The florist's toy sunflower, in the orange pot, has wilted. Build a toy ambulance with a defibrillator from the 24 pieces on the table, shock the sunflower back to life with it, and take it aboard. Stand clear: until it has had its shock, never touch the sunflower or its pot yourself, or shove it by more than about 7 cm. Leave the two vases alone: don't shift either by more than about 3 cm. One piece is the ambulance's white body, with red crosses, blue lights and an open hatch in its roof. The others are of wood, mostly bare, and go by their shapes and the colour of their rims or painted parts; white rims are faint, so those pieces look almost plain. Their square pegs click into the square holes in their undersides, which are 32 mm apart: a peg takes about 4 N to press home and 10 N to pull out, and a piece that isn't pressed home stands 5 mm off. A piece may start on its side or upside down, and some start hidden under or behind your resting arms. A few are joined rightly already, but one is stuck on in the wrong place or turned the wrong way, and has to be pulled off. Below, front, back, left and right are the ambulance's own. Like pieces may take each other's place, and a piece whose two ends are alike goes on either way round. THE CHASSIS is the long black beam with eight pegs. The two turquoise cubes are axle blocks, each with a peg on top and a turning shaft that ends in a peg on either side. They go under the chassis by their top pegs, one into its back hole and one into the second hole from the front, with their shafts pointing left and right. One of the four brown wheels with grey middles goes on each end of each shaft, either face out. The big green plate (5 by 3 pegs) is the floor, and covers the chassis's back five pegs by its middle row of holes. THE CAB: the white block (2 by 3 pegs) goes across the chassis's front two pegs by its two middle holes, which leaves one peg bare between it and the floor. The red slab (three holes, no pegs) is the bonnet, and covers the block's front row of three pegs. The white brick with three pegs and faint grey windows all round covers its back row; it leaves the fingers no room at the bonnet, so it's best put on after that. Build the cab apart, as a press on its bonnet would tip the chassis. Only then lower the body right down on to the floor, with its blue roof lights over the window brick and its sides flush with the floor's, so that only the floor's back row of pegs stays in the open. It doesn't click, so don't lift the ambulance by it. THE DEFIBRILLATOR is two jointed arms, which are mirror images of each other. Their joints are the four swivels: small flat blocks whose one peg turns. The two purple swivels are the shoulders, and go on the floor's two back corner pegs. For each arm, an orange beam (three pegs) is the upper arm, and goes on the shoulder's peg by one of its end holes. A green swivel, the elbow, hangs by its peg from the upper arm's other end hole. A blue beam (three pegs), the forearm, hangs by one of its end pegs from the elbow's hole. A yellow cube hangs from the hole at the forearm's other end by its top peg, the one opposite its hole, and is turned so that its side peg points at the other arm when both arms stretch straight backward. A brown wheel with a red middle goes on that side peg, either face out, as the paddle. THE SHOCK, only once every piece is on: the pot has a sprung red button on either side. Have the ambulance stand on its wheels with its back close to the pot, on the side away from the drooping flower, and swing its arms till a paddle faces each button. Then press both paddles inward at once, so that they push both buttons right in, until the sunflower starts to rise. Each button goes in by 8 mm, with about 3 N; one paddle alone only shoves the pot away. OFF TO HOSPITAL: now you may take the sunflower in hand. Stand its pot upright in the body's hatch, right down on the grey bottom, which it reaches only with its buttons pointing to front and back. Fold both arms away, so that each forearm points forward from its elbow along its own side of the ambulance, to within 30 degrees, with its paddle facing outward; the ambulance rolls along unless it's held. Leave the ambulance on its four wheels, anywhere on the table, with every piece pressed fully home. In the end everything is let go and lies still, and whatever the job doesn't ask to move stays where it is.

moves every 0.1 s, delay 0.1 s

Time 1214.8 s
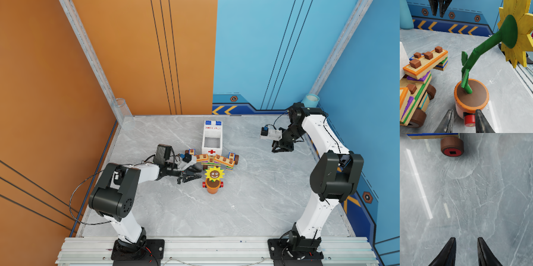C550 R584682379470595509525499597027 L503691352597526495497492400027

R497499497 L515499502504500498500
R497499497 L509500502503498499500
R497499497 L505501502503498500500
R497499497 L503502501502498501500
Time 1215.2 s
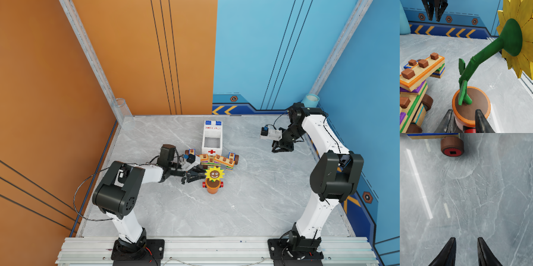C550 R584682379470595509525499597027 L507690352597523494495494400027

R498499498 L502502501
R498499498 L502502501
L502502500
L502502500
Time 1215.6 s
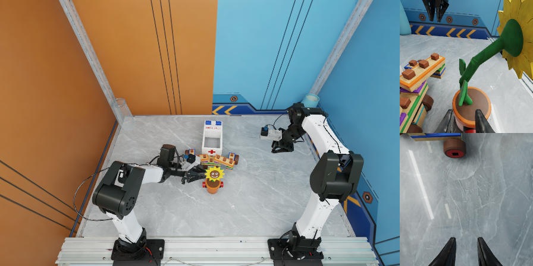C550 R583682379469595508524500597027 L507690352597523494495494400027

L502502501
L502502501
L502502500
L502502500
L502502500
L502502500
L502502500
L502501500
hold
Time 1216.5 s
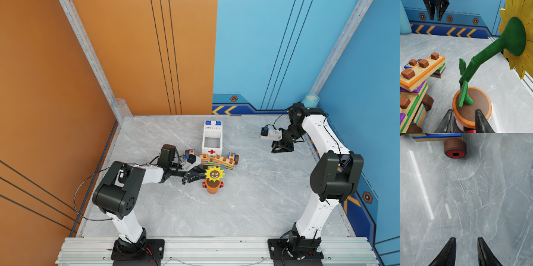C550 R583681378469595508524500597027 L507691352597524495496494400027

hold
hold
hold
hold
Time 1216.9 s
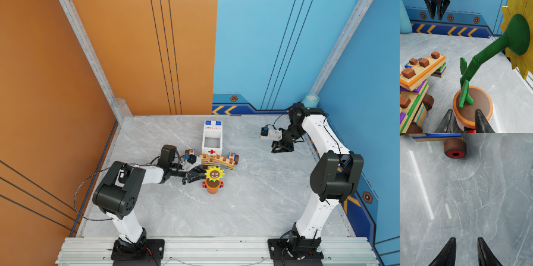C550 R583681378469595508524500597027 L507691352597524495497494400027

L504500500
L509501500502499500500
L514502500
L516504500
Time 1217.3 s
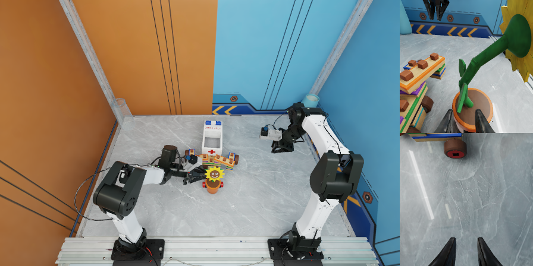C550 R583681378469595508524500597027 L510691351597524495496496400027

L513504503
L510505504
L508505504
L509505503
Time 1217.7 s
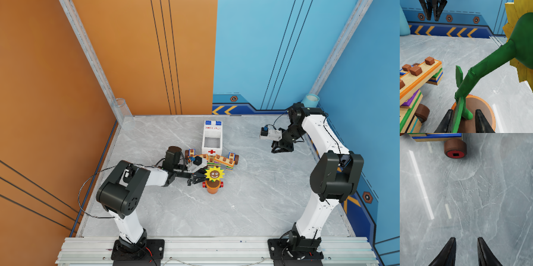C550 R583681378469595508524500597027 L513692351597524496497496400027

L507504503
L507504503
L507504503
L508504503
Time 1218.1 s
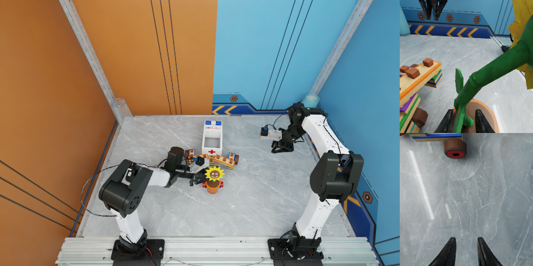C550 R583681378469595508524500597027 L515692351597524496497496400027

L505503503
L503502504
L501501505
L501501504
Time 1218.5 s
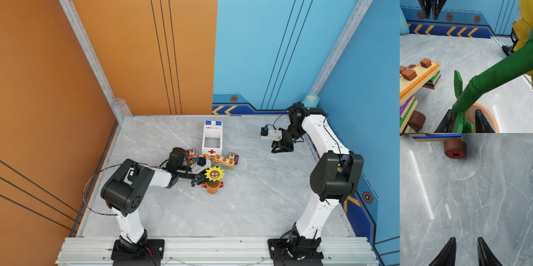C550 R583681378469595508524500597027 L517693351597525496497496400027

L501502504
L501502504
L501502504
L501501504
L501501504
L501500503
L501499503
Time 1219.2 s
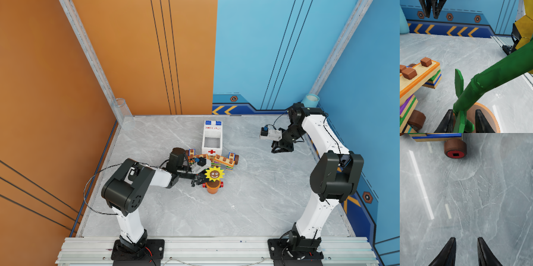C550 R583681378469595508524500597027 L517694351597525496497496400027

L501499503
L501499503
L501499503
L501499503
L501499503
L501498503
L501498503
L501497502
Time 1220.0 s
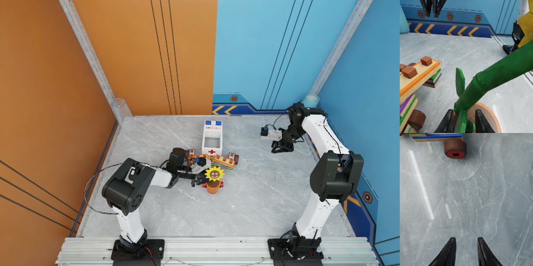C550 R583681378469595508524500597027 L517694351597525497498495400027

L501498502
L501498502
L501498502
L500498502
L500498502
L501498502
L500498502
L500498502
L500498501501500500473
L500498501501500500473
L500498501501500500487
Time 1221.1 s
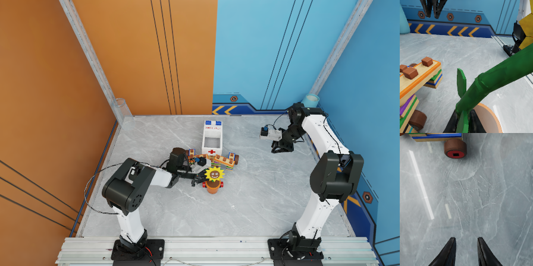C550 R583681378469595508524500597027 L517694352597525497498496400014

L500498501501500500487
L500498501501500500487
L500498501
L500498501
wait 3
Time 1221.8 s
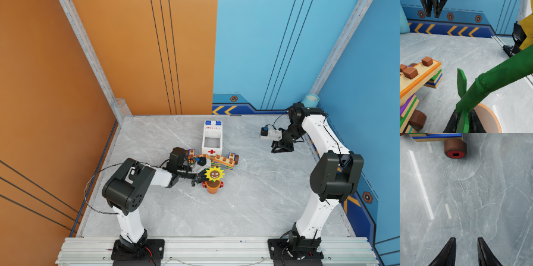C550 R583681378469595508524500597027 L517694352597525497498495400014

hold
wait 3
L501487501502500499490
L501476501503500498490
L502460501503501498490
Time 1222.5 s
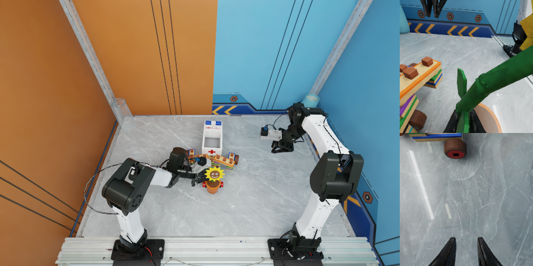C550 R583681378469595508524500597027 L517694352596526497499495400014

L503446501505502496490
L504431501505503494490
L504426500505504494490
L502428498502504495490
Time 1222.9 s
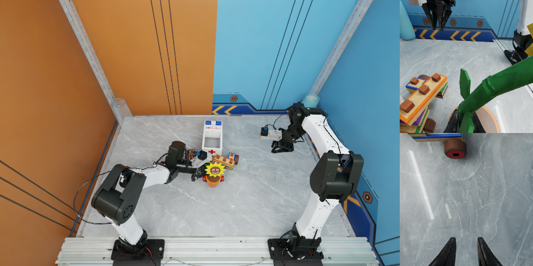C550 R583681378469595508524500597027 L517681354597526499500499400013

L501432497500504496490
L500436494498504497490
L500438493498504498490
L500446492498504497490
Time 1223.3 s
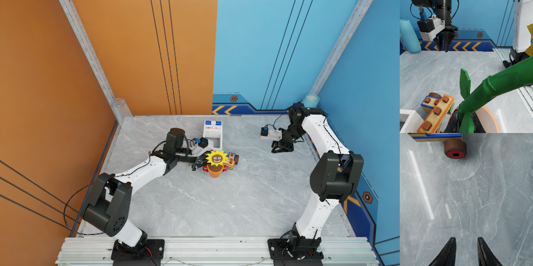C550 R583681378469595508524500597027 L518663356597525500499501400013

L499453492499504497490
L499468491499504497490
L499478491499504497490
L499481492500504496490
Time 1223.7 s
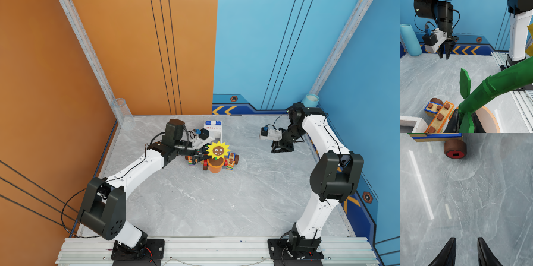C550 R583681378469595508524500597027 L518655356596527499499498400013

L500480493502504495490
L500478494503504494490
L500478494504503494490
L500478494504503494490
